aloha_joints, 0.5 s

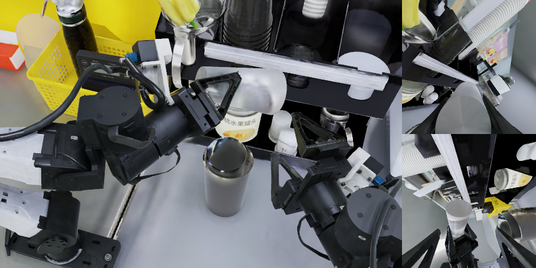R joints 74 22 17 4 40 102, 164 -77 265, 82 58 -1, -12 15 -98, 91. L joints -70 46 30 18 -39 -50, 199 32 316, 86 -52 3, -34 -51 79, 54. Camera -212 -52 770, 57 16 -81, 28 -96 0
[-1.222, 0.799, 0.515, 0.317, -0.676, -0.881, 0.59, 1.300, 0.392, 0.297, 0.069, 0.692, 1.782, 0.99]

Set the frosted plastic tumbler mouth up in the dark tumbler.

[-1.256, 0.913, 0.477, 0.544, -0.700, -0.899, 0.47, 1.267, 0.390, 0.345, 0.084, 0.666, 1.820, 1.00]
